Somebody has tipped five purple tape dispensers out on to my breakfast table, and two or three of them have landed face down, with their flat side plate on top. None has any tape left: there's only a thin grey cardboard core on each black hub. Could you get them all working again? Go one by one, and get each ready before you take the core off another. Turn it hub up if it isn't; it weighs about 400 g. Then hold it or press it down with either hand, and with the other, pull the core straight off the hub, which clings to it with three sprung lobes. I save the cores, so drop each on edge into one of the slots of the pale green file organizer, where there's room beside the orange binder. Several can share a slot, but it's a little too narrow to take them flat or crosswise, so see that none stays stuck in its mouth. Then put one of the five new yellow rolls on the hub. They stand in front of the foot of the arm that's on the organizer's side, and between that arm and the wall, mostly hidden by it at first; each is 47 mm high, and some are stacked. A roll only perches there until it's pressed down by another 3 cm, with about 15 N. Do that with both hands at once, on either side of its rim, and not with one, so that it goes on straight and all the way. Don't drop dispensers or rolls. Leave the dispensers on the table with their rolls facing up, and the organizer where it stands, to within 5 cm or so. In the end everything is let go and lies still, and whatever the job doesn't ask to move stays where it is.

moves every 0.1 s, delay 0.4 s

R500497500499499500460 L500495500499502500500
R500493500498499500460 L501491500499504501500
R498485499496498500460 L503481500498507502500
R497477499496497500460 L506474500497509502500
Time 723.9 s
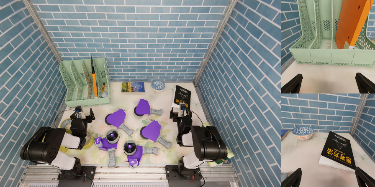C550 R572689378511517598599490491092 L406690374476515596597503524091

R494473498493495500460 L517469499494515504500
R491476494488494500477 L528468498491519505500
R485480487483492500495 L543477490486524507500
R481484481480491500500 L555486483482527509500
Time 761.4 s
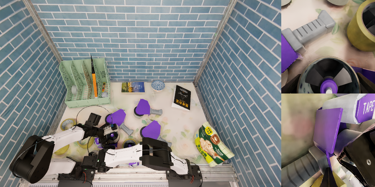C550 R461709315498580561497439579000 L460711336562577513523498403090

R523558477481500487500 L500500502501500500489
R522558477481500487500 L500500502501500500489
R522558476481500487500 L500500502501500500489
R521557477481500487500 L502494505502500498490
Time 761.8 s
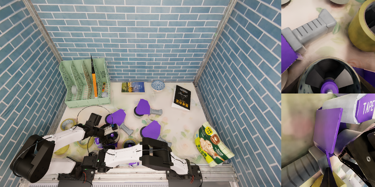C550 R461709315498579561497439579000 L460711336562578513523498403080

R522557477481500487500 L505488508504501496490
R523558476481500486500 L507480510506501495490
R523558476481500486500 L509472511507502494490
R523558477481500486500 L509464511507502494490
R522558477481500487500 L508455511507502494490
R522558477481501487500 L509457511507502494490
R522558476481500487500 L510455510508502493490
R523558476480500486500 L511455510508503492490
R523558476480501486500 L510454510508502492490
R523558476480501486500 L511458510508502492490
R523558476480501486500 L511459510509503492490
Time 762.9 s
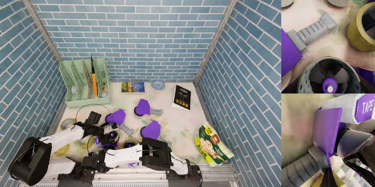C550 R461709315497579561497439579000 L460707336560579512524497403080

R523558476480501486500 L509464508507503492490
R523558476480500487500 L507472504504503494490
R523558476480500487500 L505479498501503496490
R523558476480501487500 L503481495500502497490
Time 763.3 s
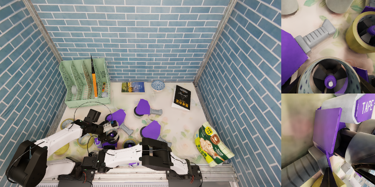C550 R460709315498579562497438579000 L461700338561577515524500403080

R522557476480501487500 L503481494500502497490
R522557476480501487500 L502484494500502497490
R523558476480501486500 L502487495500502497490
R523558476480500487500 L502489495500502497490
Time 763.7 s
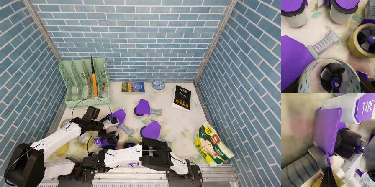C550 R460709315498579562497438579000 L462695340563575518524503403080

R523558476480501487500 L502489495500502497490
R523558476480501487500 L502489496500502497490
R522557476480501487500 L502489496501502497490
R523558476480501487500 L503490496501502497490
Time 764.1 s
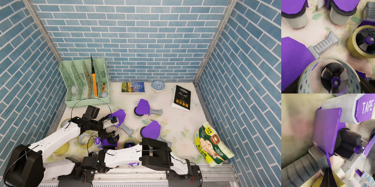C550 R460709315498579562497438579000 L462694340563575518524503403080

R523558476480500487500 L503493497501502497490
R523558476480501487500 L501497498
R523558476480501487500
R522557476480501487500
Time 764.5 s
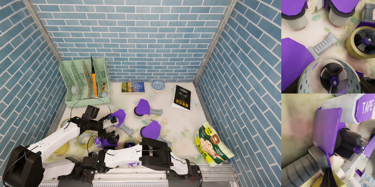C550 R460709315498579562497438579000 L462692339565574518523503403080

R523558476480500487500
R523558476480501487500
R520553478481500488500 L492497501500499504490
R517548480483500490500 L485494500500498506490
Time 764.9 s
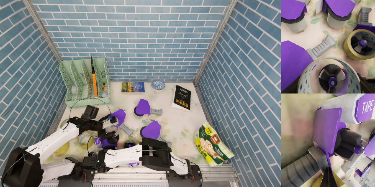C550 R460709315498579562497438579000 L463691339566573516522502402080

R514540483485500492500 L469491500501497512490
R509531486488500494500 L455492499501495517490
R503520490491500498500 L438496500500494524490
R497508495494500501500 L427499500499494528490
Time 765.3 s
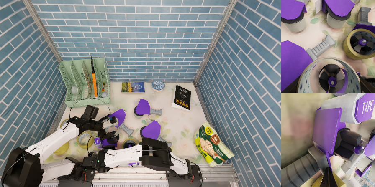C550 R460709315498579562497438579000 L462690339566574516521502402080

R497494495495500502500 L421502503497495532490
R496481495495500502500 L419504504496496533490
R498475496493494501500 L421506509495496534490
R499469497491489500500 L421507513495496534490
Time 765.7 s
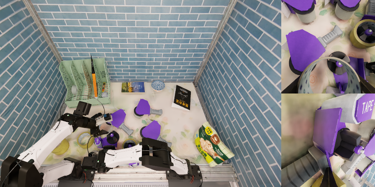C550 R460709315498579562497438578000 L447684342552582525528511405080

R504465499490483499500 L423505519495496533490
R509463502489480499500 L424503525496496533490
R513466502489478498514 L427501532496495533490
R513470502488476498507 L429500537497494534490
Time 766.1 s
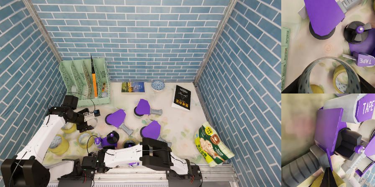C550 R461707314498581558492442581000 L424682348525593528531520407080

R511474500488475498500 L431499544498493534490
R511475500488474499500 L432498549499492534490
R511475499488474499500 L436497555500492534490
R512475499488473500500 L439496558500491534490
